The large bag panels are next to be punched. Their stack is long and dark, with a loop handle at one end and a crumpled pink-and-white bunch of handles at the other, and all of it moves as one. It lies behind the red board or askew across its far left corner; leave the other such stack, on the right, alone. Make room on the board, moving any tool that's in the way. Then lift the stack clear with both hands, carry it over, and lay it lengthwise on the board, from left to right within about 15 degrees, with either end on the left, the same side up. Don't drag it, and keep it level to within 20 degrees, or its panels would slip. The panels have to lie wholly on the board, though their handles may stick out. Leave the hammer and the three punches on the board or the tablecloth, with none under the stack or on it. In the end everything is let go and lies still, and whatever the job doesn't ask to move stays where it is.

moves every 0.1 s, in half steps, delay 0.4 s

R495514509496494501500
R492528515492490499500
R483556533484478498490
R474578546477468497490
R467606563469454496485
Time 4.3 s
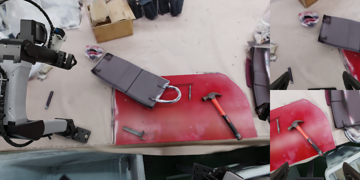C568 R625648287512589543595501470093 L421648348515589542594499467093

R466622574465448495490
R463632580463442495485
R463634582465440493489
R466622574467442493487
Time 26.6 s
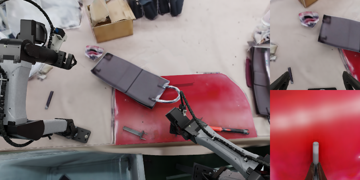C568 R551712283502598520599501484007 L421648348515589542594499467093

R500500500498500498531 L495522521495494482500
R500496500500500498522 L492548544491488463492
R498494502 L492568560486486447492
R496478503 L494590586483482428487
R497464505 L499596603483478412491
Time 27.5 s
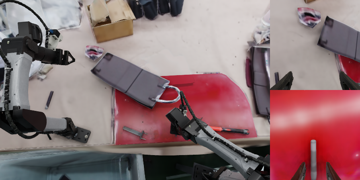C568 R552711283504598519599499484037 L416661357532588536595473481080

R512410516495496495500 L505548590496478416492
R517428534495490491500 L503534576497480426495
R522452570496480484505 L504516554499484436494
R522472596497470478505 L503506536498486444500
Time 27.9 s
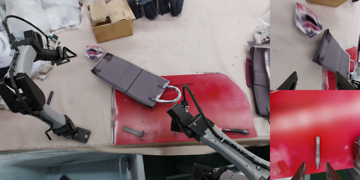C568 R550697285501598522599502484037 L412681375563570534573432504066

R519482618499462476506 L501502524495488450495
R518480627501458476500 L501504520495490454500
R516478621501460478500 L503524524495494464500
R514480607501462480500 L504546528496498474500
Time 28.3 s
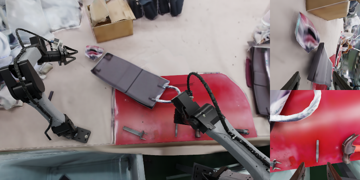C568 R551684294502597524599501488040 L412690386578548541547413514058

R512490581499462480505 L510560527497500482500
R511498563499464480505 L517566520498502488500
R507514551498474484500 L518554512501502490500
R505528550497482490500 L521542507503504492500
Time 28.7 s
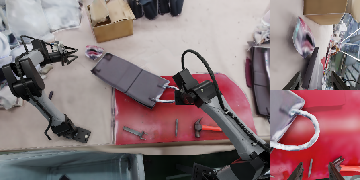C568 R554679315507596527600492502045 L412693390582536545531407518054

R503550538495490495500 L516524502503504492500
R500566530497494496500 L512512498501504492500
R495564521 L509506495499504492500
R492562515 L509506493497504490500
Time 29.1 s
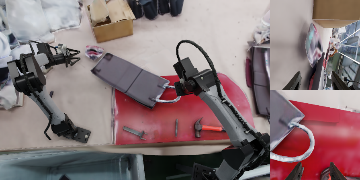C568 R556678325511595530597484516049 L412702394582534546528406520054

R492540517 L511506490497504490500
R490524518 L511506490497504490500
R492514515 L509506493497504492500
R494514511 L507506493497502494500
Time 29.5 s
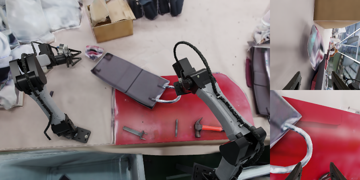C568 R558685327513595527596481519049 L413704395582534547528406518054

R495514509 L505504495
R495516509 L503502495
R495516507
R497516505
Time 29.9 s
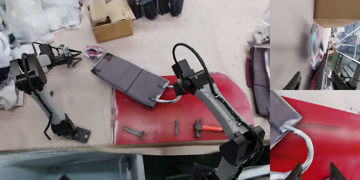C568 R557687328513595529596482519049 L413704394583532545526405518054

R498514500
R500508498
R498502498
hold
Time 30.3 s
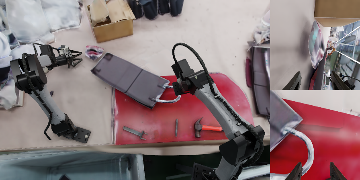C568 R557688329512595530596482519049 L414705394584531545525405519054

hold
R502512502 L507504505
R506524501498500502500 L516510510496498499500
R506536501 L522514515
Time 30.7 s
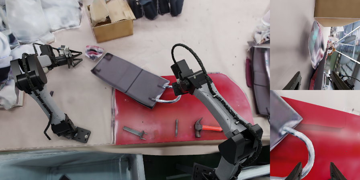C568 R557689329512595529596481520049 L414705394584531545525405519054

R504538501 L525514519
R499534504 L521516521
R495532507 L519518521
R495530507 L518518524501494504500
R495532505 L518520524501494504500
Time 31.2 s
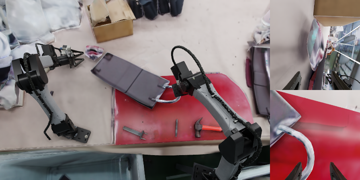C568 R558694328513595527596481520049 L417705394585530544523405520054

R495530505 L518516526501494506500
R495526507 L518512528501494506500
R495516507 L520510527501494506500
R497510505 L520510527501494504500
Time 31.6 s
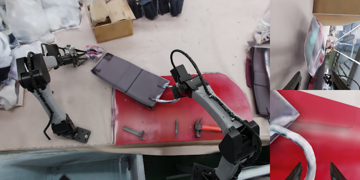C568 R558700328513595527596481520049 L422707396585529543522405520054

R498506500 L518510528499494504500
R498506498 L518510530499494504500
R498504498 L508508525501494506500
L499502524503492506500
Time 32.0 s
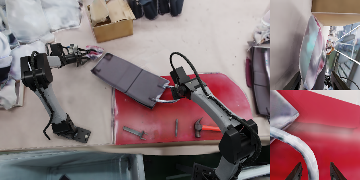C568 R558703329512595529596482520049 L426708398586529543522405520054

L491498523505492505500
L489498522505494505500
L489500520505494505500
L488500518505494505500
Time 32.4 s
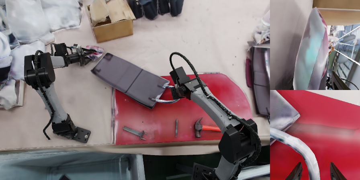C568 R558703329512595529596482520049 L431709400586530542522405522054

L490498518505496505500
L494496513505496503500
L497496508
hold
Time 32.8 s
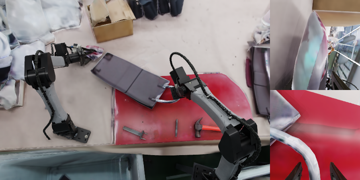C568 R557704329511595529596483520049 L431709400585530543522405522054

hold
hold
hold
hold
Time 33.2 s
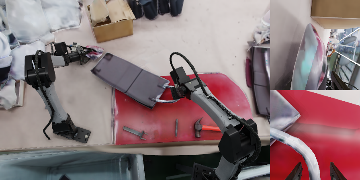C568 R557704329511595529596483520049 L430709402584531545524405520054

hold
hold
hold
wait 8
R500500500500500500460 L500500500500502500460
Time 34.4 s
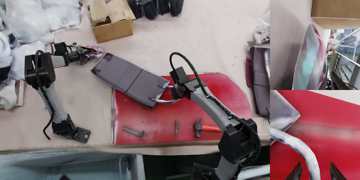C568 R557704329511595529596483520049 L430709402584531545524405521054

R500500500500500500460 L500500500500502500460
R506498499500500498470 L500498502502502500478
R506496497498498498476 L500494502502502500480
R506496497498498498477 L500494502502502500481
R506496497498498498477 L500494502502502500481
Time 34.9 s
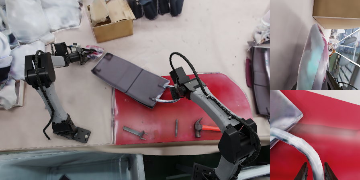C568 R557704329510595529597484520027 L430710402584531545524405522035

R506496497 L502494502
R506496497 L501494504
R506498497 L501494504
R506498497 L501492504
R506498497 L501492504
R504498497 L501494504
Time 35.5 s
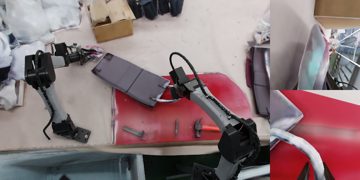C568 R557704330510595529597484519024 L430710402584532545524405522033

R504498497 L501494504
R504496497 L501494504
R504496497 L500494502
R504498497 L500494502
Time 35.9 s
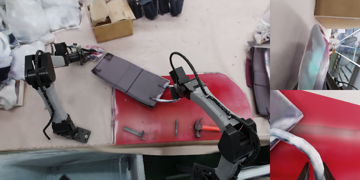C568 R557704330510595529597484519024 L430710402584532545524406522033

R503498495 L501494504
R503498495 L501494504
R501498496 L499494504
R501498496 L499494504
R501498496 L499494504
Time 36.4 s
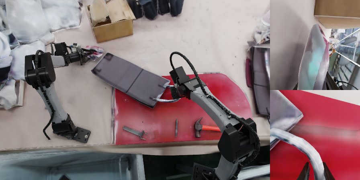C568 R557704330510595529597484519024 L430710402584532544524405522032

R501498496 L501496504
R501498496 L499496504
R501498496 L499496504
R501498496 L499496504
R501498496 L501496504
R501498496 L499496504
R501498496 L499496504
R501498496 L498496502
R501498496 L498496502
R499490496 L498484502504498501490
R499484496502498500490 L498470502507498503490
R499472494506498501490 L498446502508498503490
R497460496510498503490 L494424501511498505490
R497448496513498504490 L494398501515498506490
R495434497517498506490 L494376501517498506490
R494426501519498507490 L490364503521498505490
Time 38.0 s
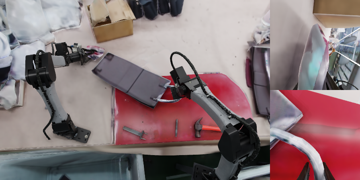C568 R558704329511595528597483519024 L431710402584531544524405522032

R492428503521500507490 L488366504521498505490
R493438505519500507490 L489382506519498505490
R493444505517500508490 L488396504519498505490
R495452505515500506490 L486412504517496504490
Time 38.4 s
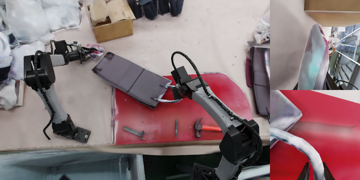C568 R559701328512595528597483519024 L432704401584532543525405521032

R492456503515500506490 L486422504515496504490
R491460505515500506490 L486428504515496504490
R491462505515500506490 L487432506515496504490
R491462507515500506490 L485432506515496504490
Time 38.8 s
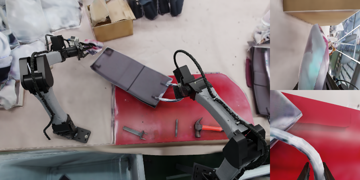C568 R559697328511594531597483518024 L432695401584531544526405517032

R491462507515500506490 L485432506515496504490
R491464509515500506490 L483432509515496504490
R490468514515498506490 L481438509515494504490
R490476512513498504490 L481452509512494502490
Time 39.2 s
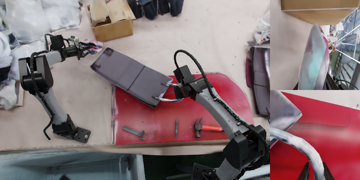C568 R559696328511594531597483518024 L432694401584531544526405517032

R490480512511498505490 L481462507510494503490
R488482512511498505490 L479464509510494503490
R488482512511498505490 L479464509510494503490
R488482512509498505490 L481466509510494503490
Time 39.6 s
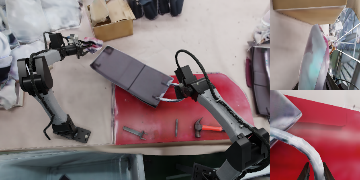C568 R560694327510594533597483517024 L433690401585531543526405515032

R488484512509498505490 L481468509510494503490
R488484512509498505490 L481468509510494503490
R489484510509498505490 L481470509508494503490
R491488507507500503490 L485480508507494503490
R491492505 L487492508505496503490
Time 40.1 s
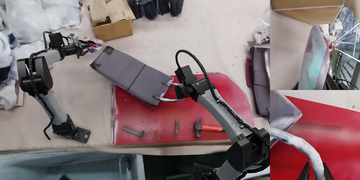C568 R560693327510594534597483517024 L433689401585530544526405515032

R492496503 L487498508505496503490
R492496503 L487498508503496504490
R492496503 L487498508503496504490
R509496507503496504490 L497498496503492504490
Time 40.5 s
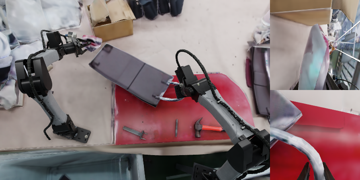C568 R559692328510593536597483517024 L432686401585529545526404512032

R525496508503494504490 L506500485503488504490
R561498515503486504490 L524502458503482504490
R587498518501480504490 L544508439501476504490
R609500525501474504490 L560512429500472502490
R616498532502474502490 L566508428504470501490
R615500538504472501490 L566504428507468503490
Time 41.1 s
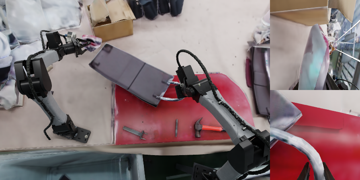C568 R561692329509592538597483518024 L433684399584529547526404512032

R612500544507472503490 L565502430508466503490
R608498547508472503490 L565500430511466505490
R608498549508470503490 L566502428513464504490
R603498556511470505490 L564504428513464504490
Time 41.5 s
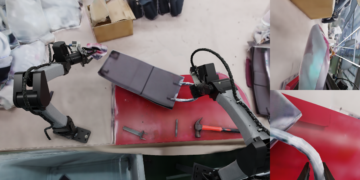C568 R579692329504594534594485530024 L443685384578531554525405518032

R600500562511468505490 L562506426513462506490
R597506567509468505490 L562510426511460506490
R594510565509468505490 L560514425509458507490
R588512562507468507490 L560518425507458507490
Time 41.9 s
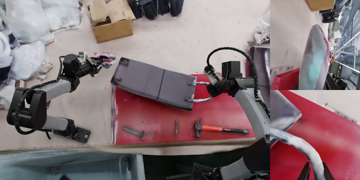C568 R598691331500594534590485541023 L457684369572532562524405522031

R581514557507468509490 L554520426507458509490
R562514554508472511490 L539520438507460509490
R545518548506476511490 L525522450508464511490
R525518549506478511490 L509524464506464511490
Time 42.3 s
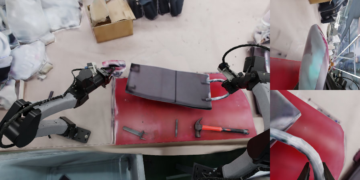C568 R617690336497594534584484552023 L472683355563531571521405522031

R514518555506480511490 L498526472504464514490
R515526544506482511490 L499530480504468514490
R519532532506486511490 L504536485504472514490
R519554519506490513490 L505558493504476514490
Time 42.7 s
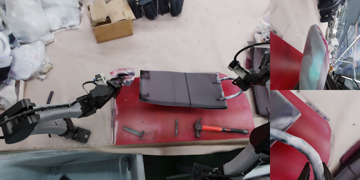C568 R630690340493594534577484562023 L483683341557529577518404522031

R515568520506490513490 L504576497504478514490
R503584522506492513490 L491588505506478513490
R492594525508492515490 L477594507506478513490
R482586531508492515490 L467584509506480513490
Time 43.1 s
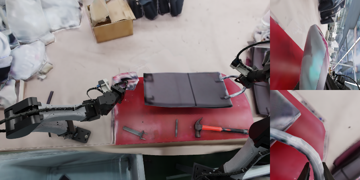C568 R634691343492594533573483566023 L488684336552529580517404523031

R477570534510490515490 L460572506508480511490
R477554536512490514490 L458560504508480511490
R475552534510490515490 L458556504508480511490
R474552532510490515490 L458554504506482511490
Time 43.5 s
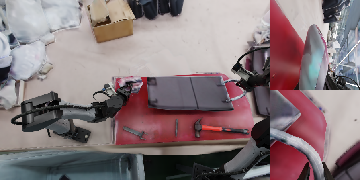C568 R639700341492594532574484565023 L492693335551530580518405524030

R474552532510490515490 L458552504506482511490
R472548530508490515490 L456548502506482511490
R472540530508490515490 L456540502506482511490
R472534528508490515490 L456534502506482511490
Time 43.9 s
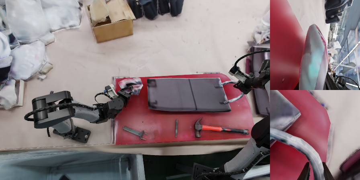C568 R639705341493594532574483565023 L493698336551530581518404524030

R472534528506490515490 L456532502504482512490
R472534528506490515490 L456532502504482512490
R472534528506490515490 L456532500504482512490
R475528524506490515490 L458530502504482512490
